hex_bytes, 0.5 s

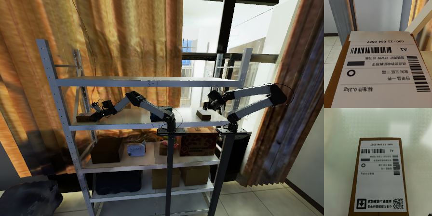R 417 325 948, -9 58 81, 99 2 10, 91. L -615 408 911, -95 28 -10, -10 0 99, 78. Camera 449, 0 33 95, 100 -1 0

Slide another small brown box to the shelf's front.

8008008008008008000007787D583C7FA7B07EC3BF
